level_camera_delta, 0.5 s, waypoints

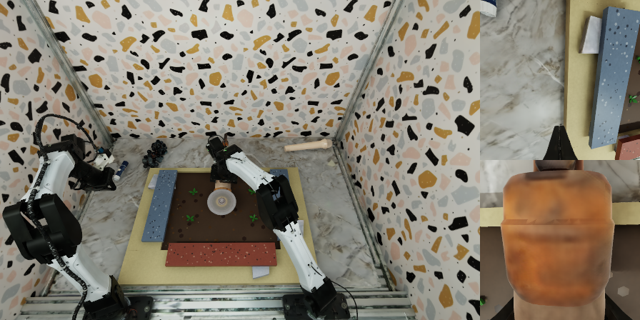R -64 845 589, -12 95 28, 99 12 -2, 62. L -452 738 480, 23 95 20, 97 -24 2, 0. Camera 897, 1 77 64, 100 -1 0

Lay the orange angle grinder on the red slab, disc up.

R499470503507496504460 L501501500499500499501
